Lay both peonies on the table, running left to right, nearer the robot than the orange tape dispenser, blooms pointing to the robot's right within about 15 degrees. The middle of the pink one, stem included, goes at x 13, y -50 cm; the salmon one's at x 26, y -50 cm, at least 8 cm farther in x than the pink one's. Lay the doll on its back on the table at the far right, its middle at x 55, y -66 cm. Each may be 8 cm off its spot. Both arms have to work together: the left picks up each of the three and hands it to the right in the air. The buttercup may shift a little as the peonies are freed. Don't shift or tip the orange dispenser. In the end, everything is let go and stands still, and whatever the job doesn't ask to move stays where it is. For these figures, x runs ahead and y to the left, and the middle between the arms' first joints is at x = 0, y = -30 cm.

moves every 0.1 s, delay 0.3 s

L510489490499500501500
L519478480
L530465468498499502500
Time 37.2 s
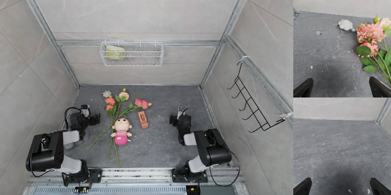C551 R559701379509540591600494493095 L404701379509550586599487496095

L532460461497498503500
L532467456493496503500
L529474453490494503500
L523482458490492503500
L516487461491490503500
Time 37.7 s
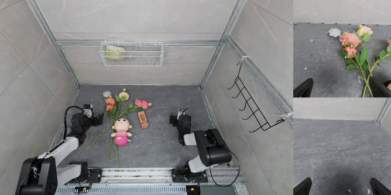C551 R559701379509540591600494493095 L417686370513545588599491490095

L511493464491489503500
L502497475493489503500
L503499477496489503500
L506503475498490503500
L514503470499492502500
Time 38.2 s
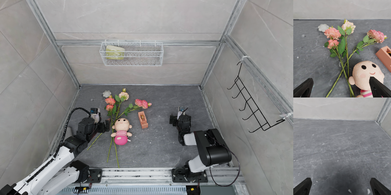C551 R559701379509540591600494493095 L432678355514552584599492488095

L506499479501491501500
L501504483501489501500
L503510484502488501500
L511515479502490502500
L505513484501491502500
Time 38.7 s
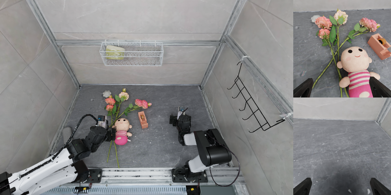C551 R559701379509540591600494493095 L441682344512556582599495488095

L501515486502489501500
L502516485503489501500
L509519481503492501500
L505517485502493502500
L501511490503492500500
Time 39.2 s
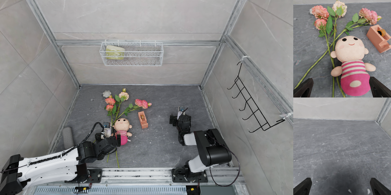C551 R559701379509540591600494493095 L448689336508558581600497492095

L501505492504492499500
L502505493504493500500
L503502493504495500500
L503498497505495499500
L502496498505496500500
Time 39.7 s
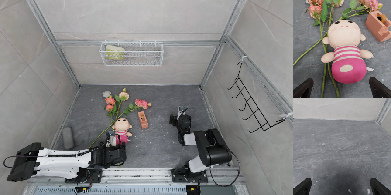C551 R559701379509540591600494493095 L453699328505561579600500494095

L502496499505496501500
L501495499505496501500
L501495499504497501500
L500496499504497501500
L499494501504498502500
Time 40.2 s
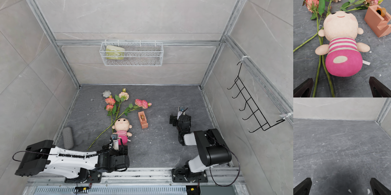C551 R559701379509540591600494493095 L456702325504561579600499497095

L498493502505498503500
L497491504505498502500
L496491504505498503500
L496491504504499503500
L496491504504499503500
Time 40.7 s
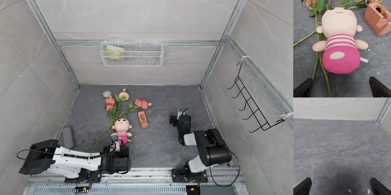C551 R559701379509540591600494493095 L457703323503561579600498498095

L497493503504499503500
L497495502503499502500
L498497501
hold
hold
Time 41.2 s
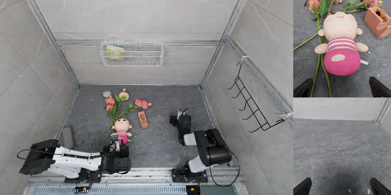C551 R559701379509540591600494493095 L457702324501559581600499499095

hold
hold
L501505505
L502509509500499500500
L502516517500498500500
L500522522
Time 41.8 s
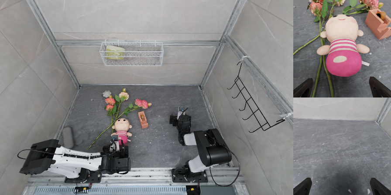C551 R559701379509540591600494493095 L456701324500557582600500499095

L499523524499499501500
L502520522499500499500
L506517518
L505516514498503498500
R496493500498496500460 L503515510497503499500
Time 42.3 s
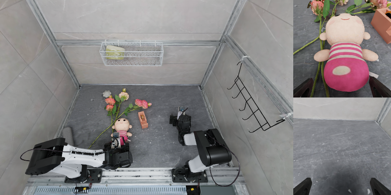C551 R559701379509540591600494493095 L456706331496556582600502504095

R491485499496492499460 L503513506497503499500
R485473499495488499468 L503510502497503499460
R480465500495486499489 L502509499497503499460
R477468498493485498494 L500508497497502500460
R475475494489484497500 L500506496497502500460
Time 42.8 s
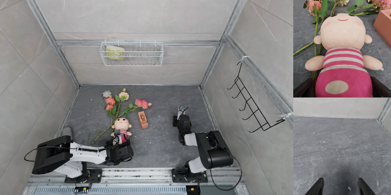C551 R558699378507542590600494496054 L457709337496555583600501505090

R473478492488484497500 L500506495497502500460
R470477491488483497500 L499505494497502500490
R466478490489483497500 L499497495497501500490
R465479489489483497500 L499490495497501499490
R465482488490484498500 L500476496497501499490
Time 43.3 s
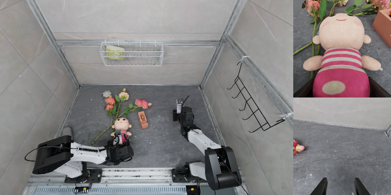C551 R551683380494546589599492511045 L457709337496555583600501504084

R467483489491485498500 L502463498498501497490
R473487490493488498500 L503462499498501497490
R473489491493489498500 L503463505498504499490
R471492492493489498500 L502465509497507501490
R471493493493489499500 L504466512497509502490
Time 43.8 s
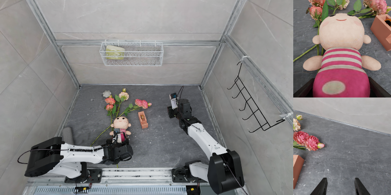C551 R539674378479554581595492529045 L457701336496556583600501504084

R471493493494489499500 L508465520498513501490
R472494494495489499500 L513467525498517501490
R470494494495489499500 L517468529499520500490
R477495495496492499500 L521472522500518498490
R475495495496491499500 L527472526501521496490
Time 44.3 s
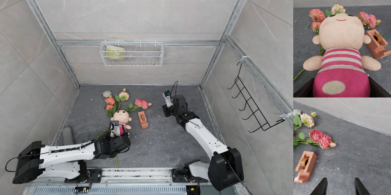C551 R530670377471560575591493541045 L457687341501557582600502498084

R472496494496490499500 L530472531501523494490
R470496495496490500500 L528472535502523493490
R467497494495489500500 L533476539503526493490
R466497494495488499500 L537481541504530493490
R469497494496489500500 L536483537505528493490
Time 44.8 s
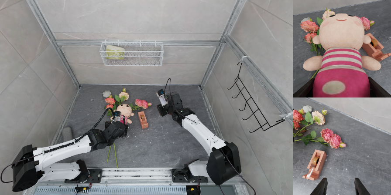C551 R520669376465564568586494550045 L458681351511562578598505482084

R468498493496489500500 L538480538506529492490
R470499493495489499500 L539475537507529490490
R470497494496490499500 L537473538508527489490
R478497495497492500500 L531473527509522490490
R482498494497493500500 L529474522509520490490
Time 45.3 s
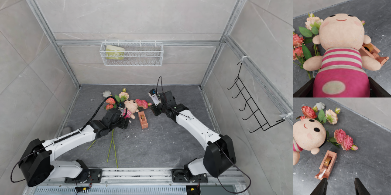C551 R509669375458568560580496560045 L463683364527567569592504460084

R484498494497493500500 L527474520509518491490
R482497495497493500500 L524474524509516491490
R483498495498493500500 L521474522510515491490
R485498495498494500500 L520474519510514491490
R487498495498495500500 L519474517509513491490
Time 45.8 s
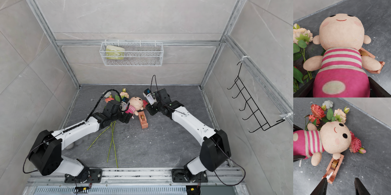C551 R502669374455571554575498566045 L468683373540567562583501445084

R487497496498495500500 L519474518509512491490
R487497496499495501500 L518474518509511491490
R487498496499495501500 L517476517509511492490
R489498495499496501500 L516476513509510492490
R491498496499496501500 L515476511509508492490
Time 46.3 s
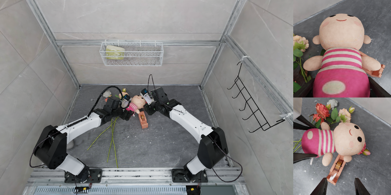C551 R499669374453572551573499569045 L470683377547566558578500438084

R493497497499497501500 L514476509509507492490
R494496498500497501500 L513476509509506492490
R494496498500497500500 L513476509509506492490
R494497498500497500500 L513476509509506492490
R494497498 L511477509508505492490
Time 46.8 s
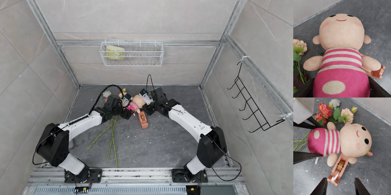C551 R497669373452572549571500570045 L471683379549566557576500435084

R496500498 L509480508507504493490
R498500498 L506485506505502495490
L504491504503501497490
L502496502
hold
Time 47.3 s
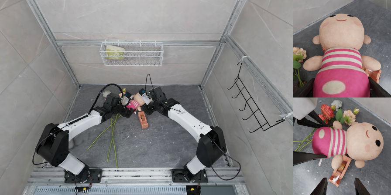C551 R496668373451572548570500572045 L474679381555560558573499431084

hold
hold
L499502499
L499502499
L499502499
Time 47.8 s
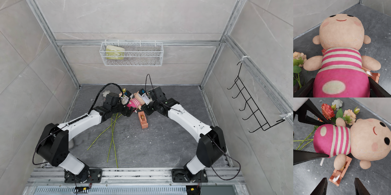C551 R496669373451573548569500572045 L475677381557558559572499431083

L499502499
L499502499
L499502499
L499502499
R497505502
R494511503500501500500 L499502499
R489519507
R487526510500503500500
R487529513500504499500
R489529513500505499500
R492523513501505500500
R494518512501504500500
R497514510501504500493
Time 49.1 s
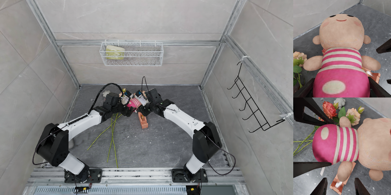C551 R490675375450573547568500573045 L475677382557558559572500431083

R499512508500503500493
R500508505500503500460
R501505503500503501462
R500502499500501502473
R501500499500502501474
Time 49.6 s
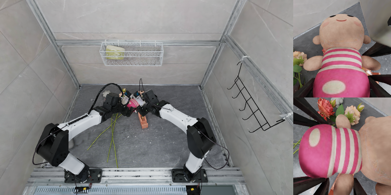C551 R488680378452573548570498571033 L474677381556558559572499431083

R502500498500502501474
R502499497
R502498497 L500499500501500500514
R502499497 L500499500501500500512
R502499498 L500499500501500500511
R503498498
R503498499 L499502499
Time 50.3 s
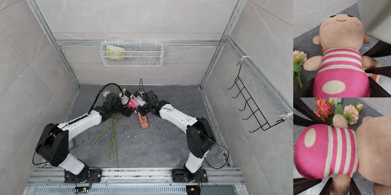C551 R488681378453574549571498571027 L474677381556558559572499431089

R503497499 L499503498
R502494501 L489495491
R501492502503501502490 L480488485
R500492502503500502490 L472485476498497501500
R500494502 L469485472497493501500
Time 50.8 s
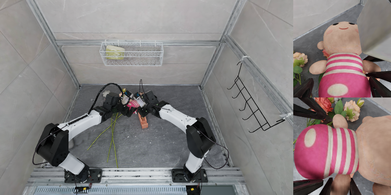C551 R488682377454575547571500570027 L474676382557557559572500431094

R513501507501502501490 L471500467494488502460
R527507511500505500490 L472512465491483503460
R538510514500508500490 L476522469490481503460
R544510517501509500490 L480524473490481503463
R541508517501508501490 L481523478492481503472
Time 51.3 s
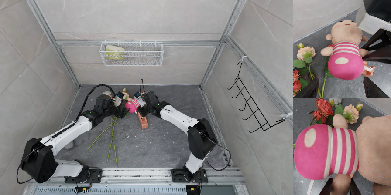C551 R490681378453573550572499569027 L465669372553555564577500437065

R539508516502507501490 L481523481493481503490
R537508516502506501490 L482522481493481502500
R538509515501506501490 L483521481494481502500
R524505510501503501490 L485516487495485502500
R524504510501503501490 L485516487495484502500
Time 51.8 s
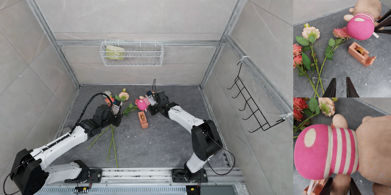C551 R508685384462574556582500557027 L460675362540561568588497452018

R528505511501503500490 L485518486495483503500
R534508513501505500490 L484522482495482503500
R527507510501503500490 L486518486496486503500
R527508510501504500490 L483517487496485503500
R528509511501504500490 L483517485496484503500
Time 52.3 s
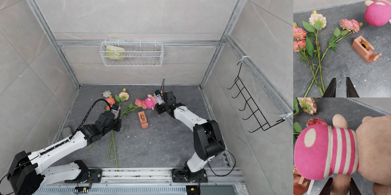C551 R521688389467573560587500549027 L458680355528565571594495467018

R534512513500505501490 L483520481496482504500
R526511511500503500490 L484517485496486504500
R527514511499503500490 L482517486496485504500
R528519512498503500490 L481519485496483504500
R534524513497505500490 L480522480495482505500
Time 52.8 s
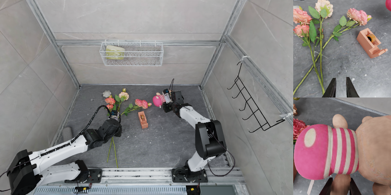C551 R535690393474572564592499538027 L456686349519568571598493481018

R527523510497503500490 L482519484496486506500
R526524510497503500490 L480520485496485506500
R526525511498504500490 L479521484496483507500
R532529513498505501490 L479524480495482507500
R525526509497503500490 L480519485496486507500
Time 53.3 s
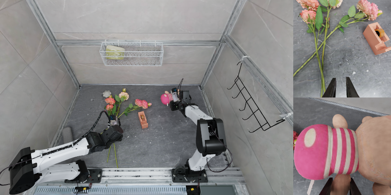C551 R549692398480571567596499529027 L454690343509570570600492495018

R525528509497504500490 L478517485497485507500
R523529510498504500490 L478517484498484507500
R525532511498504501490 L479520481497484508500
R523531509498504501490 L479516484497486508500
R520528507 L479513487498487507500
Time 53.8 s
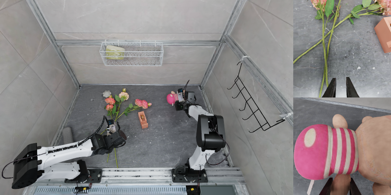C551 R560698401486571569598499520027 L452696337499574567599492511018

R513525506 L480510489499488507500
R509525505 L481509489499489508500
R507525504498497501490 L482508490499491509500
R505523502498497501490 L482506492500492509500
R506521502498497500490 L484503494500493508500
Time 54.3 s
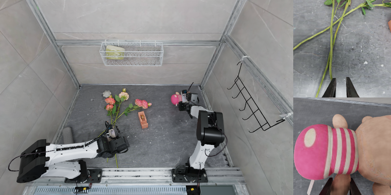C551 R569704405491571570599499513027 L450702332491577563597492524018

R505520502498497500490 L484502495500494508500
R504521501497497500490 L485502495500495508500
R504522501497497501490 L486502495500495509500
R503519501497497501490 L486502496500496509500
R502516501498497501490 L486500497500497509500
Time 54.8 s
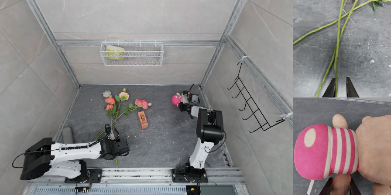C551 R571708406491571570599499514027 L448705329486578561594493532018

R500513501498497501490 L488498499500499508500
R499512501498497501490 L488497499500499508500
R499513500498498501490 L489497499500500508500
R499513500498498501490 L489497499500500508500
R500511500498498501490 L490497500501500508500
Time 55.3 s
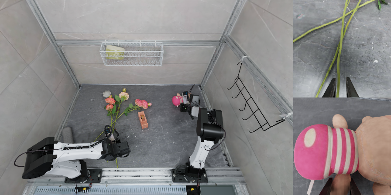C551 R572710406491571570599499514027 L448706328483579560593493535018

R499510499497499501490 L492498500501500506500
R499509497497499501490 L495498500501500504500
R499509496496500501490 L497499500
R498508495496500501490
R498508495496500501490
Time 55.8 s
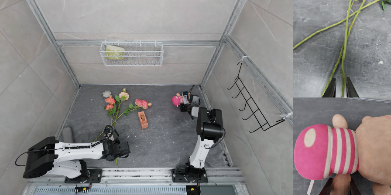C551 R572711407489570570599499516027 L445706328479577560594499535018

R498508494496500501490
R499508494496500501490
R499507494496500501490
R499507494497500501490
R498507494497500501490
R498507495497500501490
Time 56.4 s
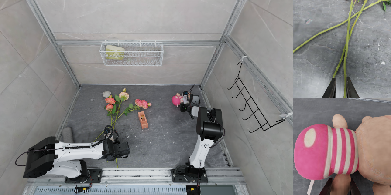C551 R572711408489570570599499516027 L445705328477577560594500535018

R498507495497500501524 L503512500
R499506495497500501524 L504523500
R499504496498500501521 L504530500
R502490504504501499500 L501532499500499499500
R505469503508500498500 L501527500
R507458496509500497500 L502522500
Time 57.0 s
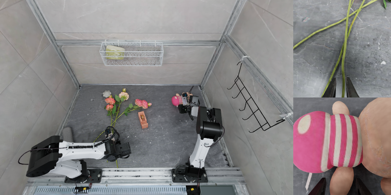C551 R571717404487576564599502517049 L446709328477577560594501535018

R507448490510493495500 L501516500
R506443488510486493500 L500513500
R504444489509480491500 L499509499500500499487
R501449488507477490500 L497506499500500500487
R499448492507475489500 L496503499500500500495
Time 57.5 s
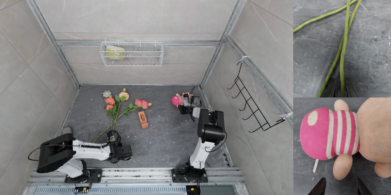C551 R573710400487575565598502518050 L446717328477577560593501536018

R498443496509474489500 L495501498
R491447496509475489483 L495499498
R483455494508477490483 L495498498
R477462491507479491490 L495492498
R473464490507480492500 L495485498
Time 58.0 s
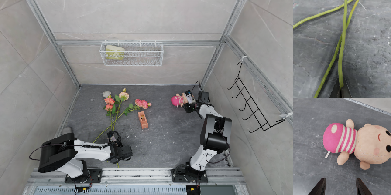C551 R574695396477573564591492541046 L447718328477577560593499536004

R472463492508481492500 L496472499
R475462494509483492500 L498465499
R480464496509486493500 L496464499
R487470498508490495500 L492477497498500503500
R489473499508491496500 L490482497498500504500
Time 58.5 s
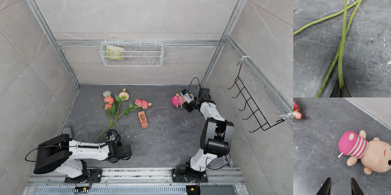C551 R567687392468574560578485560033 L447713328478577560593498536004

R490475500507492496500 L491485497498500504500
R489474501508492496500 L494482498
R489472502508493496500 L496483499
R490472502509494497500 L496485499499501501500
R491473502508494497500 L496488499
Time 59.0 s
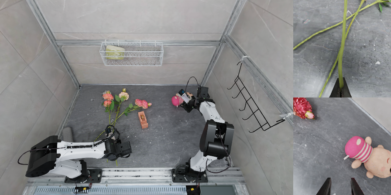C551 R563684390465574557571482568033 L447704328478577560593499536004

R492474502508495497500 L496488499
R492474502508495497500 L497488499
R492474502508495497500 L497488499
R494474503508495497500 L497491499
R496475504508496498500 L497494499
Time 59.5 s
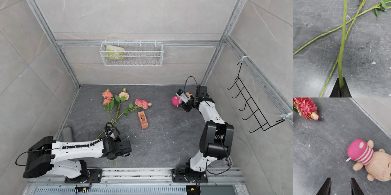C551 R560682389463575556568481571033 L447699328478577560593499536003

R497476504508497498500 L497496499
R497478504508497498500 L497497499
R497478504508497498500 L498497500
R497480504507498498500 L499497500
R497486503505498499500 L499497499
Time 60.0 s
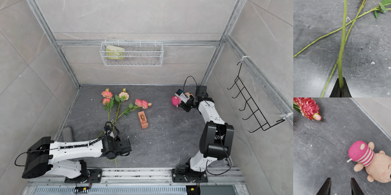C551 R559681389463574555566480572033 L447697328477577560593500536003

R499494502
hold
R501502501
R501502501
R501502501
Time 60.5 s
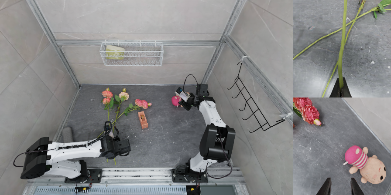C551 R558675390462571559564474572033 L447696328478577560594500535003

R501502501
R501502501
R501502501
R501502501
R501502500
R501502500
R501502500
R500502500
R491498496500496498500 L505490505500506500500
R482493492501491497500 L510480510500511500500
R474490488502487495500 L516475517500518500500
R469487485502485494500 L520477521501523500500
R468485483503484493500 L523482522500527501500
